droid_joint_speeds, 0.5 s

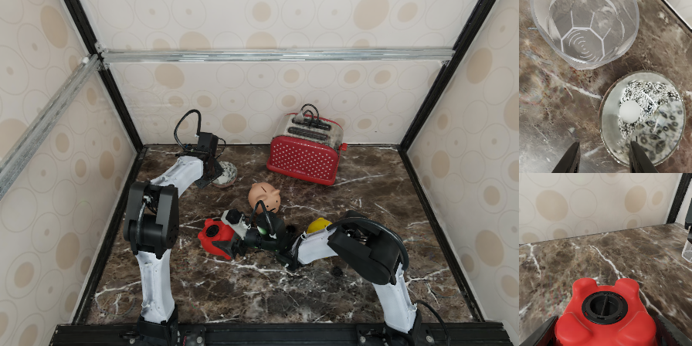R joints 55 121 58 48 -16 -4, 276 174 105, 31 92 -24, 95 -32 0, 77. L joints -11 118 92 -35 -10 -46, 503 238 95, 50 8 -86, 55 -80 25, 39. Camera -141 60 879, 64 0 -77, -1 -100 0

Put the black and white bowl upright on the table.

[0.00, 0.00, 0.00, 0.00, 0.00, 0.00, 0.60, 0.00, 0.03, -0.02, 0.05, 0.00, 0.00, 0.56]
